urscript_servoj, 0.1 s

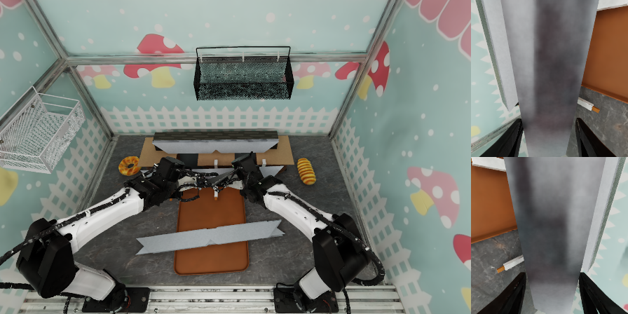R joints 33 88 64 -22 21 -67, 382 -122 161, 72 5 -69, 69 3 72, 59. L joints -34 86 62 -25 -24 65, 371 143 160, 72 2 -70, -70 -3 -72, 59. Camera -119 -75 894, 63 0 -78, 0 -100 0
servoj([0.5787, 1.5428, 1.1132, -0.3873, 0.3643, -1.1772]) # right
rq_move(92) # right
servoj([-0.5935, 1.5024, 1.0775, -0.4278, -0.4152, 1.1283]) # left
rq_move(93) # left

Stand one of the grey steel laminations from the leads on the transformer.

servoj([0.5485, 1.5937, 1.1133, -0.0899, 0.4598, -1.2877]) # right
rq_move(105) # right
servoj([-0.5539, 1.5540, 1.0717, -0.0916, -0.4772, 1.2893]) # left
rq_move(106) # left
